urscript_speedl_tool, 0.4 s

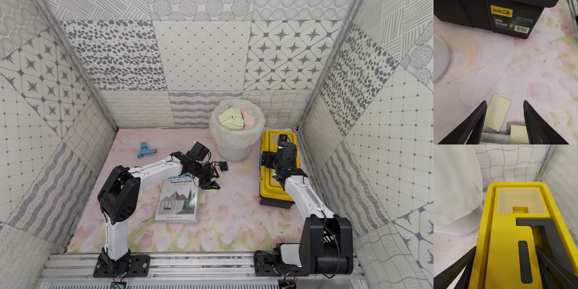R 267 711 514, 13 61 78, 99 0 -16, 86. L 1 793 430, 64 77 -1, 4 -4 -100, 59. Camera 887, 0 77 63, 100 0 0

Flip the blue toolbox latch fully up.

speedl(in_tool([-0.073, -0.059, -0.092, -0.28, -0.05, 0.18]), a=5) # right
rq_move(133) # right
speedl(in_tool([0.067, -0.063, 0.077, -0.10, 0.68, 0.05]), a=5) # left
rq_move(147) # left
